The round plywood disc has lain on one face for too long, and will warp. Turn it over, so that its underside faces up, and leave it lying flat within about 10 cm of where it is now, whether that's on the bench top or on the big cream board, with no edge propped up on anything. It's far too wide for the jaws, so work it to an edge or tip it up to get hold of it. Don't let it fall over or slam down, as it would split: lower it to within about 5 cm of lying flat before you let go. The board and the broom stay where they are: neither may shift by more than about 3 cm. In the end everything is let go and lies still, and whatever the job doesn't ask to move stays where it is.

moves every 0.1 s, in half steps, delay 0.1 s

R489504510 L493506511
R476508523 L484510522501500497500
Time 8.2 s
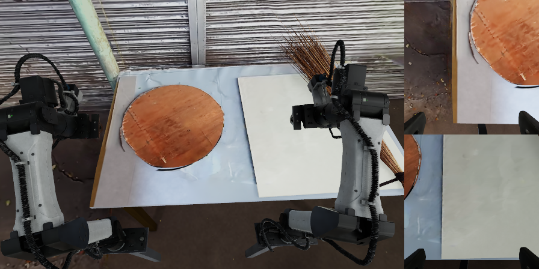C558 R578645352500587548600498504094 L404646346495588546600502506094

R449518549496498508500 L472524548504496486500
R432528572494498515500 L458538569506492475500
R412542596487498530500 L453550584510488456500
R398542609485498543500 L458552593517488444500
R388540612482496557500 L467548589522486435500
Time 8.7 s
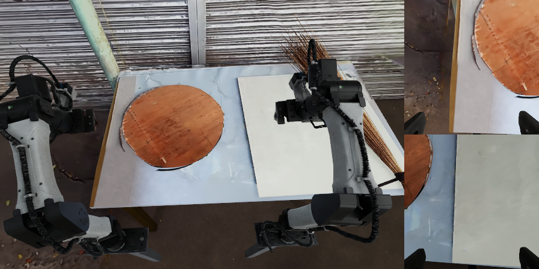C558 R566653362492591540600505508094 L396654354502589545599490514094

R378540607479492568500 L477542586527484430500
R377542597477488575500 L483538580528482427500
R376542587475484581500 L484536577527480425500
R377546580473482581500 L483538574527480425500
R380546577472482584500 L482538572527478425500
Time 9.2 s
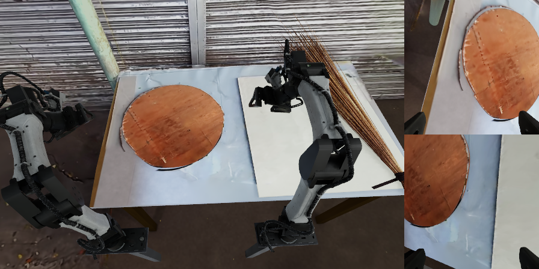C558 R548667383457588521590542508094 L389668367528579555584452526094

R381554572472482584500 L482540570528478423500
R380560571470482584500 L479540568529478424500
R384574567474482579500 L475544568529478424500
R389584565477484574500 L471548569529478424500
R409586548483488555500 L467562570530480426500
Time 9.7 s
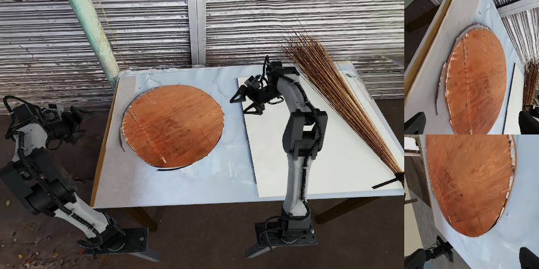C558 R530687399423564500564577502094 L385684378547556568549419533094

R427582540492494539500 L465574571529480431500
R451558523498496526500 L466582562527486449500
R465542516501498521500 L468580553525492468500
R479536505497498516500 L473556539525498485500
R484540497494498513500 L481542525521502495500
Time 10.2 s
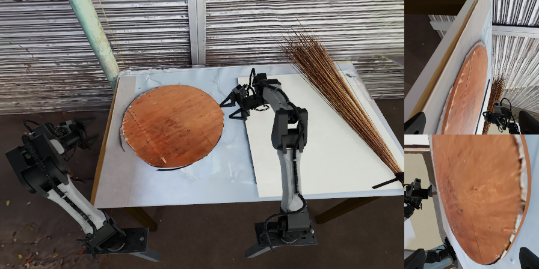C558 R521702406414552497552586502094 L381708388552534578513406532094

R485538493491498511500 L489528512516504499500
R486534490491498511500 L496522506515506499500
R486532490491498511500 L498522501510506499500
R485534488489498512500 L501524497508506497500
R485528488489498510500 L501518496507506496500
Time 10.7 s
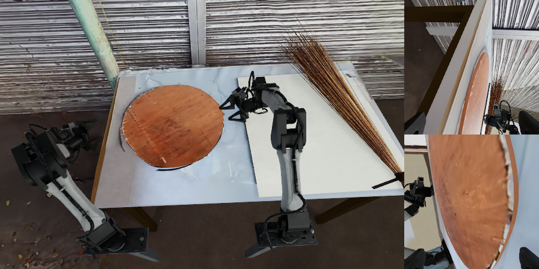C558 R521707407414551497551586503094 L379715391552530580512405527094

R485520488489498510500 L502510495505506496500
R487520486488498508500 L502502495505504496500
R487520486488498508500 L502498495505504496500
R488520485488498508500 L502500495505504496500
R488520483488498508500 L502500493505504496500
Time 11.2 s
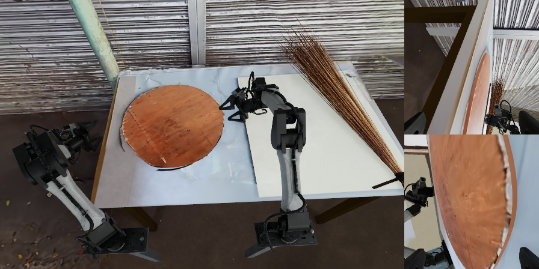C558 R520708407413550498550587504094 L379716392552529581513404526094

R488520485487498506500 L504504492502504495500
R491520486489498504500 L502506493
R494520489491498499500 L502504495
R497520492494498496500
R500520494496500493500
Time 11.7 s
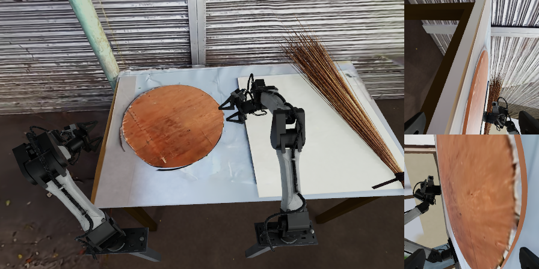C558 R519707406410544496544590502094 L379716391554526580511404524094

R501520496496500493500
R501520496495500491500
R501520496495500491500
R501520496495500491500
R501520496497500491500
R501520496497500491500
R501520496497500492500
R501520496497500492500
R494510494496500493500
R489498493497500491500
R484500495497500491500
R482500496497500492500
R482498498499500492500
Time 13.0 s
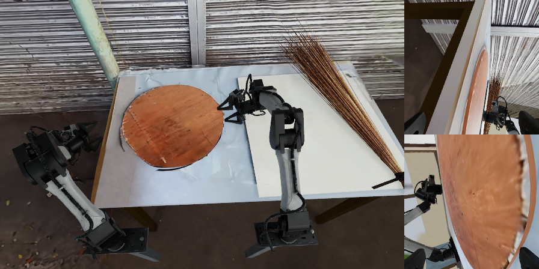C558 R517707406410543495543590500094 L379716391554526580511404524094

R478500497500500494500
R470500498502500493500
R461500497502498493500
R451500493504498492500
R447500493504498492500
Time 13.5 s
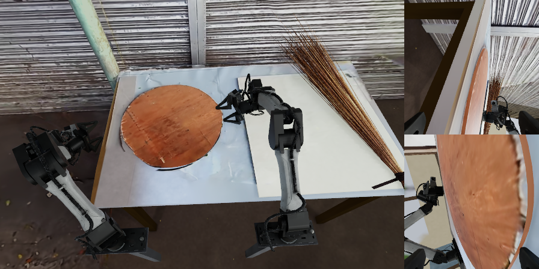C558 R515707406410543495543590498094 L379716391554526580511404524094

R444500492504498494500
R443498494504500492500
R446500495502500493500
R446500497502502493500
R446500497502502493500
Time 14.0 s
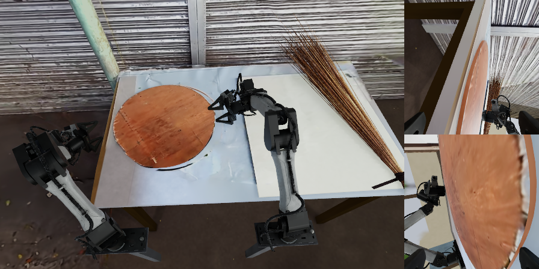C558 R506707406409542494542591499094 L379716391554526580511404524094

R446500495
R446500495502502495500
R446500495502502495500
R446500495502502493500
R446500495502502493500
